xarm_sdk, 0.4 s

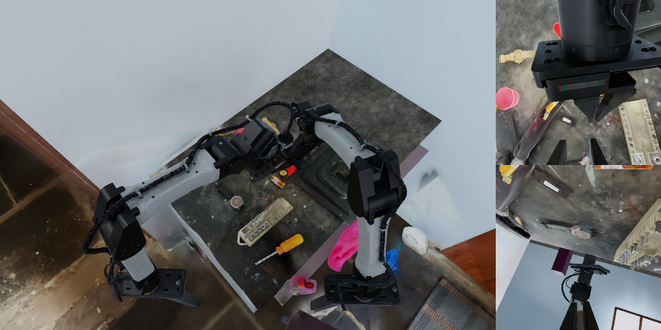R 321 -53 137, -31 65 -69, -72 -64 -28, 5. L 313 -30 208, 43 -39 -81, -82 -54 -18, 19. Camera -107 -3 936, 49 3 -87, 3 -100 -2
right.set_servo_cartesian([321.0, -53.5, 136.6, -157.8, 41.8, -33.1])
right.set_gripper_position(46)
left.set_servo_cartesian([312.6, -30.0, 207.8, -167.6, -34.0, -63.8])
left.set_gripper_position(168)

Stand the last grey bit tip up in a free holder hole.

right.set_servo_cartesian([329.0, -48.4, 158.6, -163.1, 49.5, -42.5])
right.set_gripper_position(0)
left.set_servo_cartesian([311.2, -31.7, 199.6, -167.4, -34.5, -63.1])
left.set_gripper_position(177)
